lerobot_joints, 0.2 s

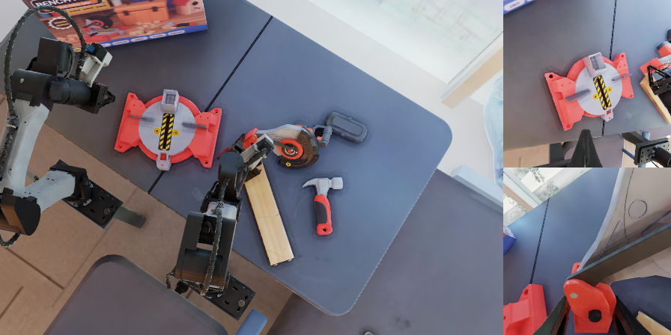R joints 23 94 21 42 8 36, 350 -87 42, 83 21 -53, -6 -89 -45, 44. L joints 22 63 62 -71 26 7, 229 222 201, 42 -31 -86, 10 -92 38, 0. Camera 75 -276 1355, 17 11 -98, 55 -83 0
{"right_j1.pos": 23.1, "right_j2.pos": 94.1, "right_j3.pos": 20.6, "right_j4.pos": 41.5, "right_j5.pos": 7.6, "right_j6.pos": 36.2, "right_grip.pos": 47, "left_j1.pos": 22.4, "left_j2.pos": 63.4, "left_j3.pos": 62.2, "left_j4.pos": -71.1, "left_j5.pos": 26.3, "left_j6.pos": 7.3, "left_grip.pos": 0}

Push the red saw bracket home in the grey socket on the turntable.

{"right_j1.pos": 23.1, "right_j2.pos": 94.1, "right_j3.pos": 20.6, "right_j4.pos": 41.5, "right_j5.pos": 7.6, "right_j6.pos": 36.2, "right_grip.pos": 43, "left_j1.pos": 22.4, "left_j2.pos": 63.4, "left_j3.pos": 62.2, "left_j4.pos": -71.1, "left_j5.pos": 26.3, "left_j6.pos": 7.3, "left_grip.pos": 0}
